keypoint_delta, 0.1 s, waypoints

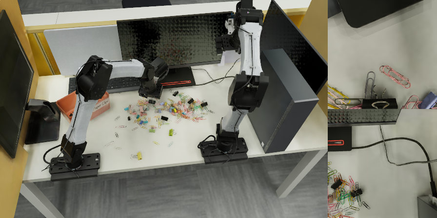R 269 664 869, -4 88 47, 99 -1 11, 95. L -55 934 864, 8 96 26, 97 -1 -24, 56. Camera 977, 0 76 64, 100 0 0

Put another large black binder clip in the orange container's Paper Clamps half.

R500500500 L499520500503501497494501500
